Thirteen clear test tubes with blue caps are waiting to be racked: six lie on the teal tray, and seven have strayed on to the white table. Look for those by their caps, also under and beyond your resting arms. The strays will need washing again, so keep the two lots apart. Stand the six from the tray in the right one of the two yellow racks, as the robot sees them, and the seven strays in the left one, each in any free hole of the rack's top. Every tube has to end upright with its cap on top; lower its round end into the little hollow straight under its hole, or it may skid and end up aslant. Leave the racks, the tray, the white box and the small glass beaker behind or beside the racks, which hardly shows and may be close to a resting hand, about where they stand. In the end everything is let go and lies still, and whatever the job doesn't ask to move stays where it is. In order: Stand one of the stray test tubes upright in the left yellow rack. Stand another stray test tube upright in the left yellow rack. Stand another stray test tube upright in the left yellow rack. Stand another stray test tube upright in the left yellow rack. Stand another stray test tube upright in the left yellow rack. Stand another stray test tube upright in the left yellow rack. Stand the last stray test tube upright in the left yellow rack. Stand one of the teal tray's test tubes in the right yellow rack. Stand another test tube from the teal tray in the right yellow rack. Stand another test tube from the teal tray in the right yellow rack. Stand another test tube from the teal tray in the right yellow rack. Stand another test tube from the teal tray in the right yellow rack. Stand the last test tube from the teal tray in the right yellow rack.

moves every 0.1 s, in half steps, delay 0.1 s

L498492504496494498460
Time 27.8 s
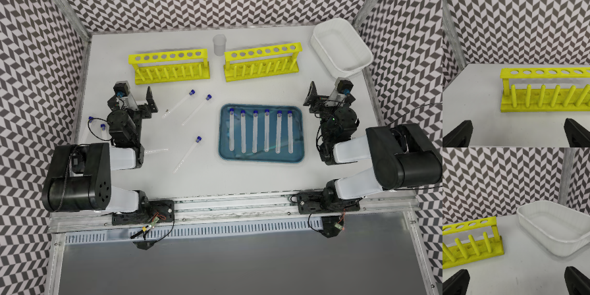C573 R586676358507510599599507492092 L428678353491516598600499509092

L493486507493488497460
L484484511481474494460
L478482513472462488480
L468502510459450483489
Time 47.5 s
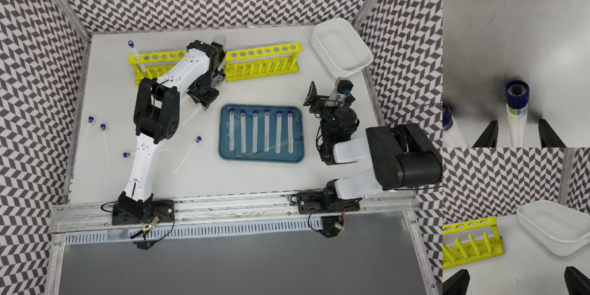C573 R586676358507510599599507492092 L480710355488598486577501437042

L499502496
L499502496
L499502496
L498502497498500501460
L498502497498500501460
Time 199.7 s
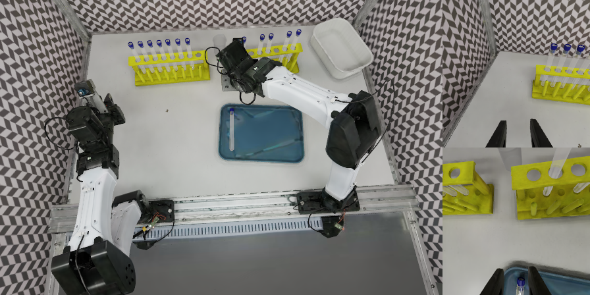C573 R508681361487589544599510509025 L412662338477534591597500525025

R515558360399508488500
R515542375413506490500
R519536399434506490500
R519530423453504492500
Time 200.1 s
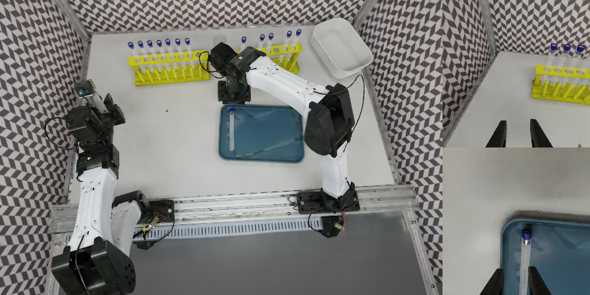C573 R507691345490599504600510502025 L412662338477534591597500525025

R518516449468504493500
R515502465481502494500
R516498474487502495500
R515496480491502494500
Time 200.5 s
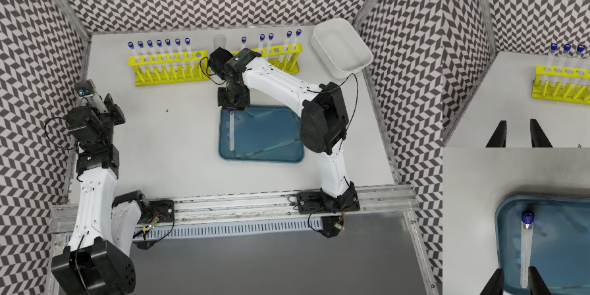C573 R507693342490599495599510500025 L412662338477534591597500525025

R516496481491500494500
R517496483493500493500
R516496484493500493500
R512496489495500493500
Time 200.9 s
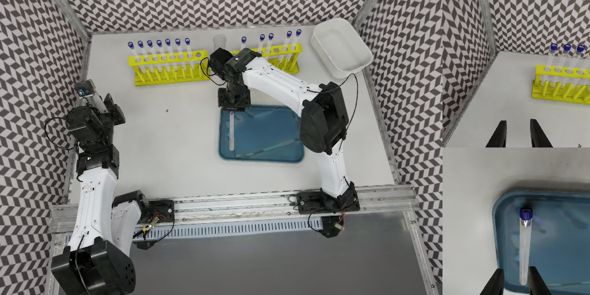C573 R508693340491599492600509500025 L412662338477534591597500525025

R507496493
R502496499
R498496501
R496496505
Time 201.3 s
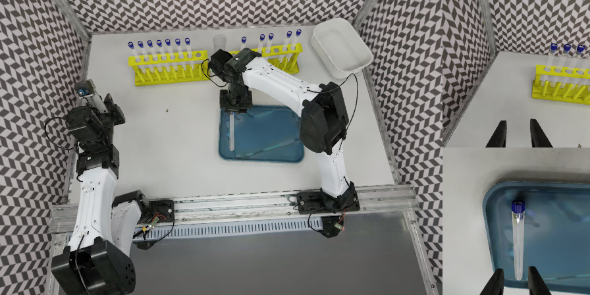C573 R509693339494599490600506500025 L412662338477534591597500525025

R496496505
R496496505
hold
hold
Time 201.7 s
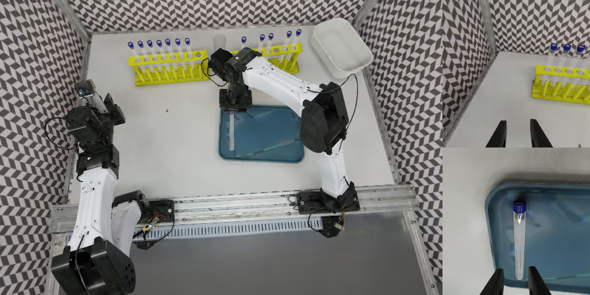C573 R509693339493599491600507500025 L412662338477534591597500525025

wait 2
R501512502499500498506
R501524502498500497506
R501548502494500495500
R500568503491500491500
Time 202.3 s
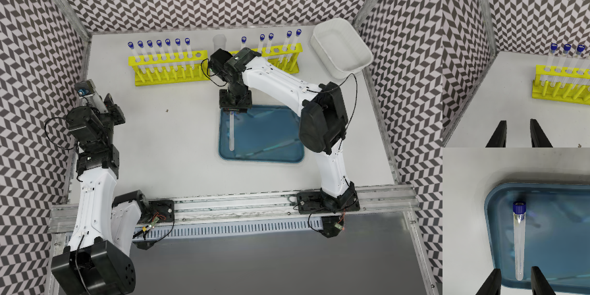C573 R509695339494599490600506500030 L412662338477534591597500525025

R500574503491500491500
R500570503493500493500
R498548504
R496532505499500498500
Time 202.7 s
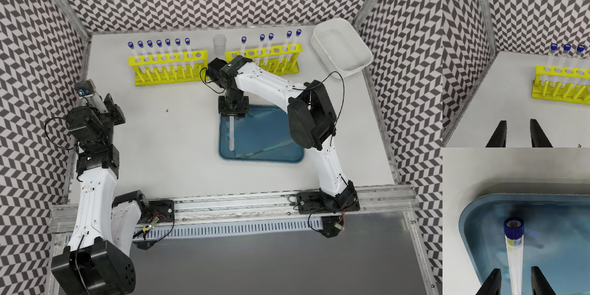C573 R509706339499599485600501499030 L412662338477534591597500525025

R498520504
R501516502
R501510502
R500506503
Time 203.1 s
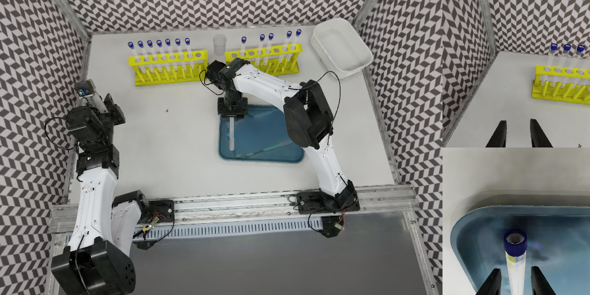C573 R509708339500599484600500499030 L412662338477534591597500525025

R501504502
R501504502
R501504502
R501504502
R503504500
R502504499
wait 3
R502502499500500500469
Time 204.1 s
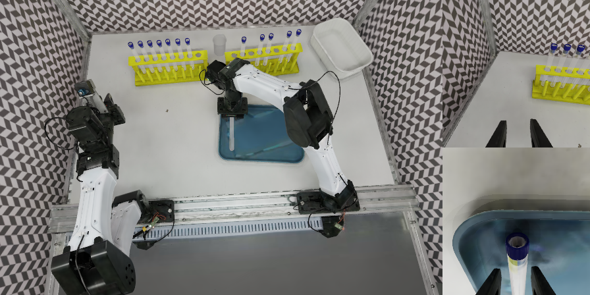C573 R508708339499599485600501499030 L412662338477534591597500525025

R502502499500500500469
R503502498500500500486
R503502498499500498486
R501478502503500500486
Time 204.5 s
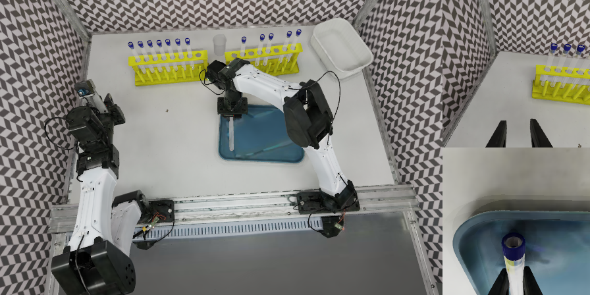C573 R508708339499599485600501499015 L412662338477534591597500525025

R498454504504498502490
R500414514515496504490
R499374523526496506490
R494340561557494511490
R489314593584490519490
R491312616607490523490
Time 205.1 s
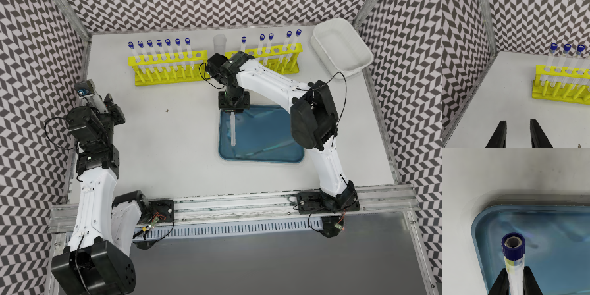C573 R510694346498600502600502500015 L412662338477534591597500525025

R491324623618490522490
R498340623620492518490
R498344626623492519490
R502342618621494520490
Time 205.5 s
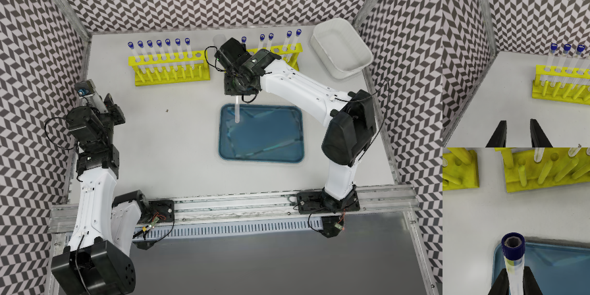C573 R513677360491587549600506508015 L412662338477534591597500525025

R506330613621494523490
R507326605615494525490
R510326598610496525490
R512338587604494523490
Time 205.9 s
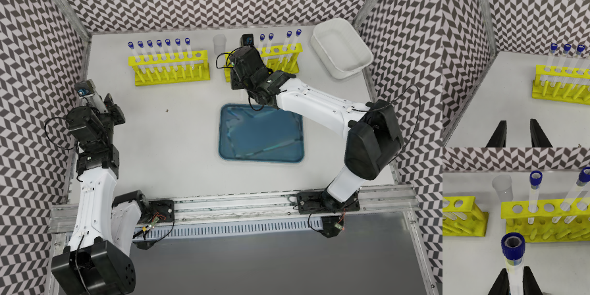C573 R517667372485557581599505515015 L412662338477534591597500525025

R513348574597492520490
R504360565585492516490
R496370564572490513490
R481406553550490509490
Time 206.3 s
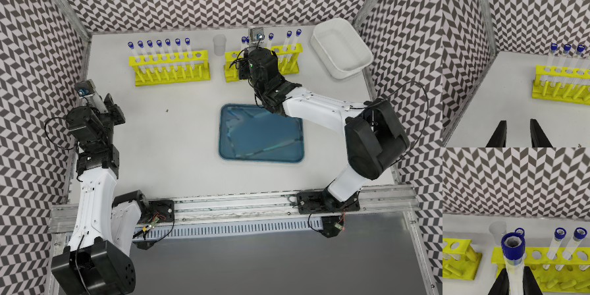C573 R520658382482526595598502518015 L412662338477534591597500525025

R473450538528490502490
R472458522519490503490
R474444516519492506490
R480432509521492509490
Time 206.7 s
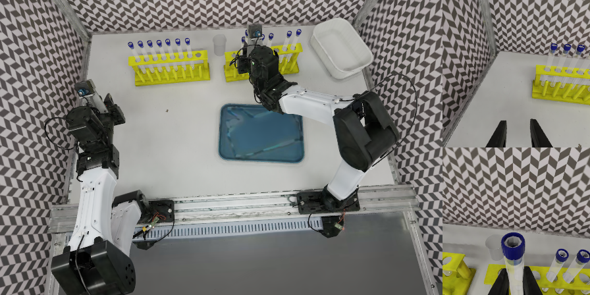C573 R519660386481523595598498520015 L412662338477534591597500525025

R481432508520494511490
R481436508517494510490
R483438507517494510490
R485444506516494509490
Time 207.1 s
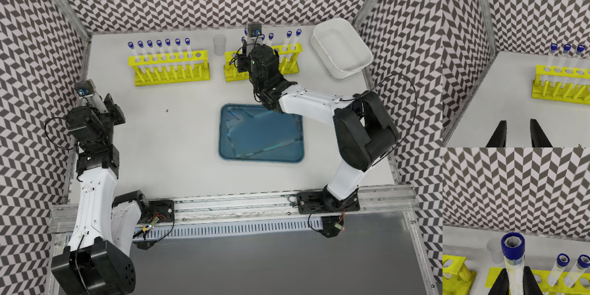C573 R518656387480520596598498521015 L412662338477534591597500525025

R490462502512496506490
R494480499505498504490
R499490498
R502494499
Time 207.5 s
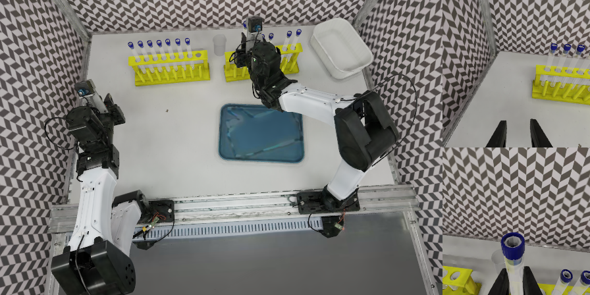C573 R517652388478515596597500523015 L412662338477534591597500525025

R502496499
R502496499
R502496499
R502496499
R502496499
hold
R488500511
R477502523501498502490
R463512538
R454540547
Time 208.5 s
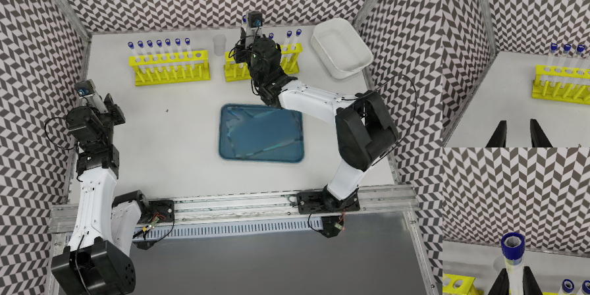C573 R515646390477510597597502523015 L412662338477534591597500525025

R467574533493498493490
R483588514491500494490
R494590502494500495490
R496590498
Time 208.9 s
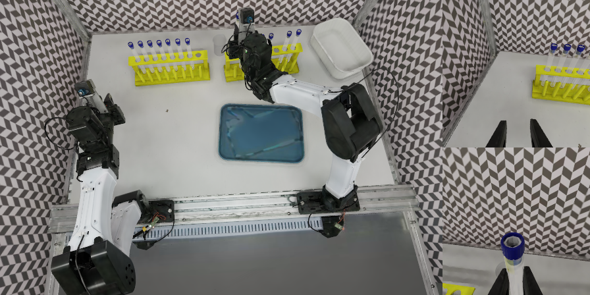C573 R511652395477512597597501523015 L412662338477534591597500525025

R496600498495500496490
R496606498494498495490
R498604497495498496490
R499600496
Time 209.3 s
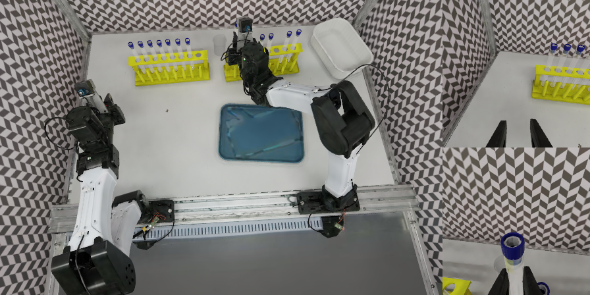C573 R511662395477512597597501523015 L412662338477534591597500525025

R500598497
R500596497
R498584501
R498574504
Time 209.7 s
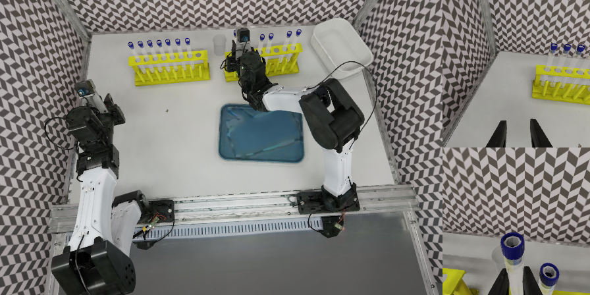C573 R511671395477512597597501523015 L412662338477534591597500525025

R498560501
R500546500
R499534498
R502532499
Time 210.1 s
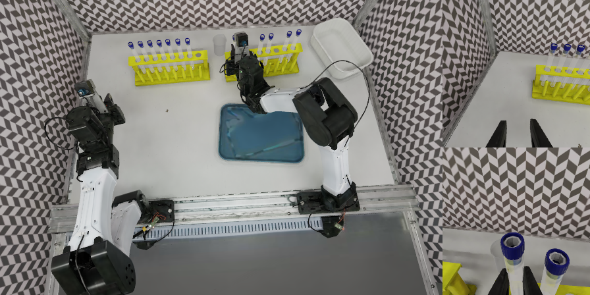C573 R510675396477512597597501523015 L412662338477534591597500525025

R500534497
R502536499
R500534497
R503528498
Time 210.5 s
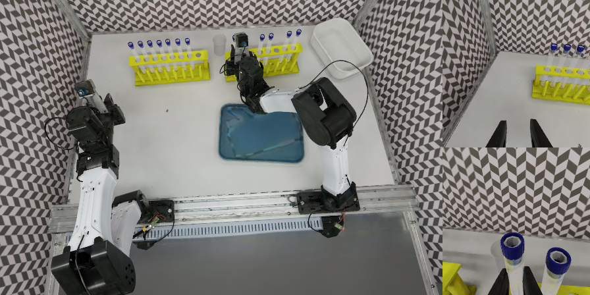C573 R510677396477513596597501523015 L412662338477534591597500525025

R502516496
R503508498
R500506497
R502504499
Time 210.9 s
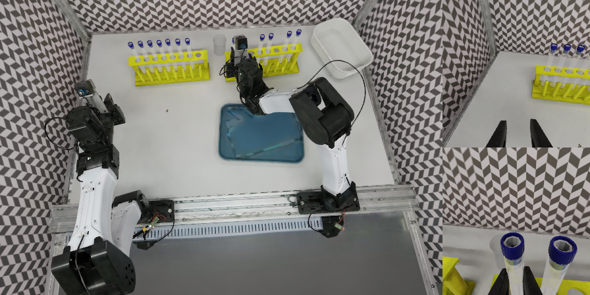C573 R510678396477513596597501523015 L412662338477534591597500525025

R502504499
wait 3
R499502498500502500514
R500502500500502500511
R503476483501502502509
R506452467505500504500
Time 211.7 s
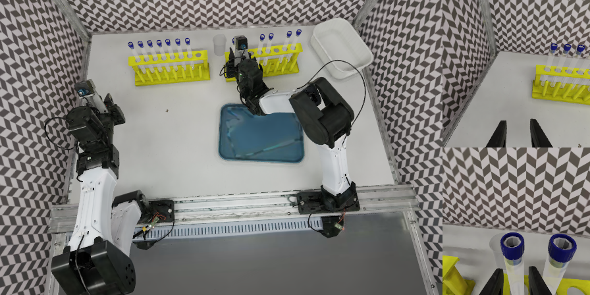C573 R510679395477514596597500523026 L412662338477534591597500525025

R513434432506500505500
R518400407509502509500
R521392387512502511500
R526406380514504512500
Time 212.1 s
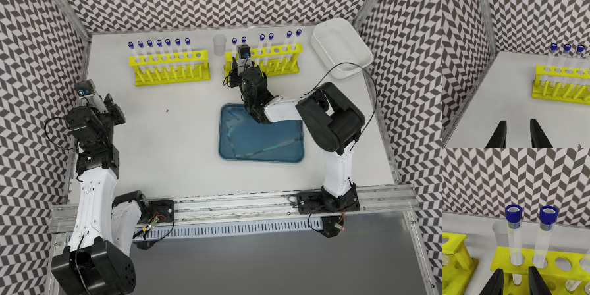C573 R513675382475516595597499526026 L412662338477534591597500525025

R532442382510506510500
R534468388506508508500
R529480416502508506500
R524482440502508506500
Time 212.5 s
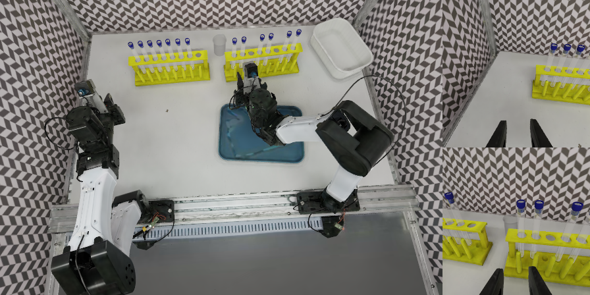C573 R517673362474516595596498527026 L412662338477534591597500525025

R517474471503508508500
R512474486503508508500
R508472497506508508500
R505472497506506508500
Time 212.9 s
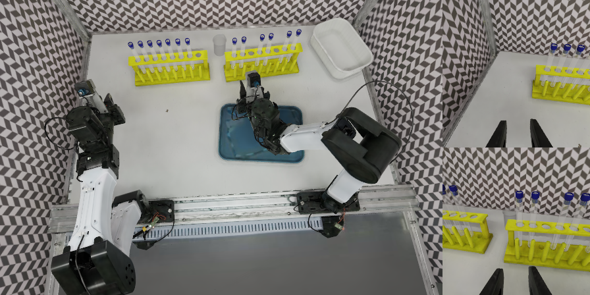C573 R518673359476517596597498525026 L412662338477534591597500525025

R505472497506504508500
R502474496505504507500
R502476496503504505500
R502480499503502505500
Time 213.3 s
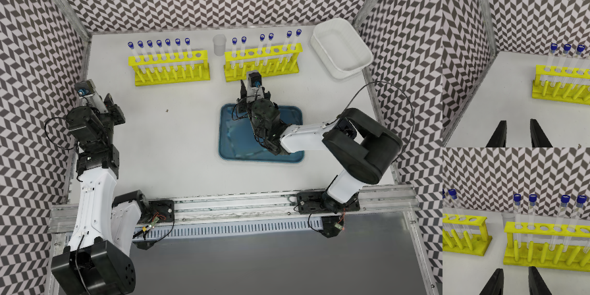C573 R519671359477514596597499524026 L412662338477534591597500525025

R503490500
hold
hold
hold
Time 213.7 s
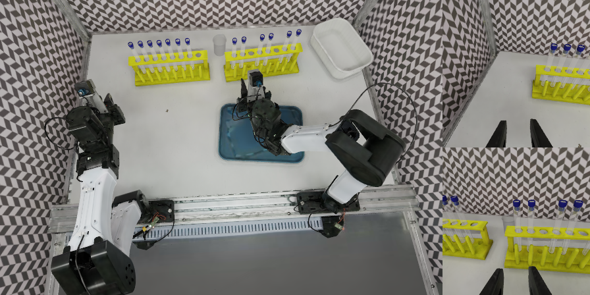C573 R519670359477513596597500523026 L412662338477534591597500525025

hold
hold
hold
hold
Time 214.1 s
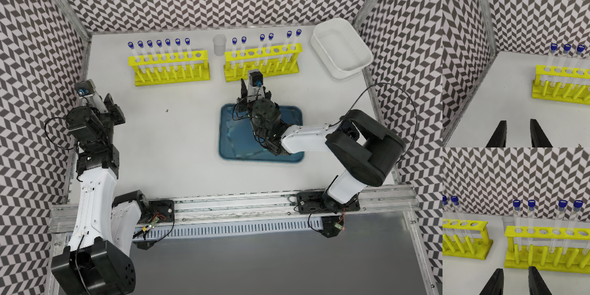C573 R519670359477513596597500523026 L412662338477534591597500525025

hold
hold
hold
hold
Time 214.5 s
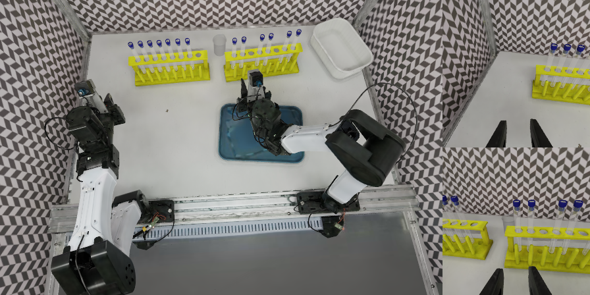C573 R519670359477513596597500523026 L412662338477534591597500525025

hold
hold
hold
hold
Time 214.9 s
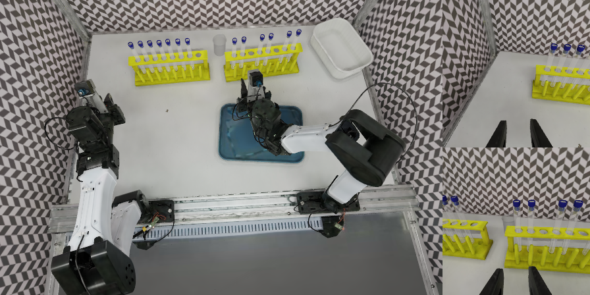C573 R519670359477513596597500523026 L412662338477534591597500525025

done
